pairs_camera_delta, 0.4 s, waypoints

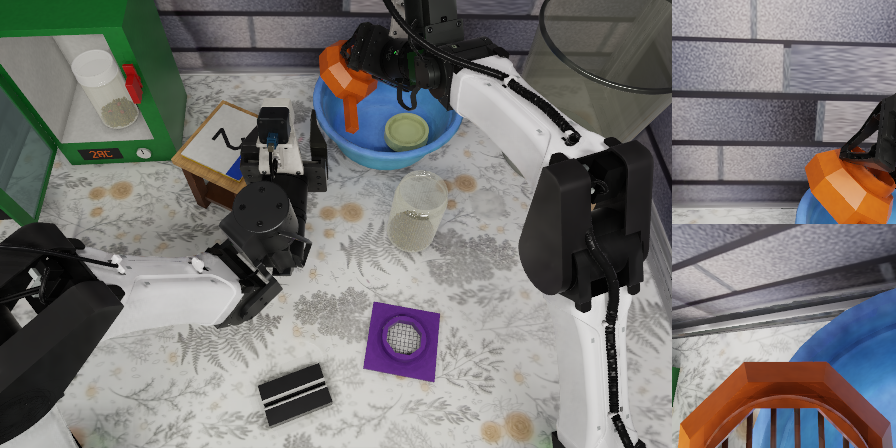R 45 -267 763, -48 -31 82, 82 17 54, 66. L -60 -136 621, 3 -92 38, 100 2 -3, 56. Camera 709, 2 -49 -87

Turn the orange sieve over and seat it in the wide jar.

R: position x=-1 y=-20 z=-47 rotation rx=-6.2 ry=-14.5 rz=+13.8 grip=-27 | L: grip=-2
